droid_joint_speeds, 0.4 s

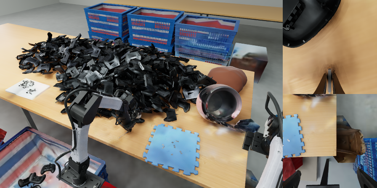R joints -14 78 100 -84 -6 -11, 279 -358 302, 48 0 -88, -2 -100 -1, 92. L joints -8 108 68 -39 5 12, 370 250 16, 19 -10 -98, -33 -94 3, 9. Camera -261 -153 855, 71 36 -60, 45 -89 0

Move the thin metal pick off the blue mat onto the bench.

[0.00, 0.00, 0.00, 0.00, 0.00, 0.00, 0.00, 0.01, 0.00, 0.00, 0.00, 0.01, 0.01, 1.00]
